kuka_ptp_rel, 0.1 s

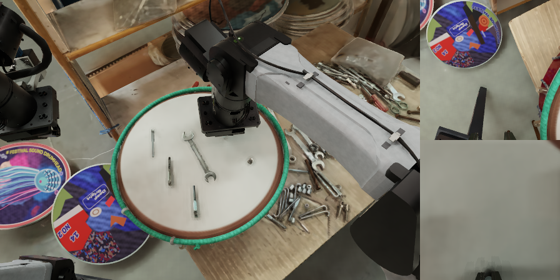R joints 48 125 125 -76 2 31, 324 38 168, 20 16 -97, 30 -95 -10, 7. L joints 2 75 87 -89 -4 -17, 234 332 251, 22 9 -97, 33 -94 -1, 21. Camera -8 -26 655, 53 15 -84, 15 -98 -8

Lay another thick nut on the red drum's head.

R: PTP_REL {A1 0.00, A2 0.10, A3 0.13, A4 -0.03, A5 -0.04, A6 -0.01}
R: GRIP(0.0)
L: GRIP(20.3)
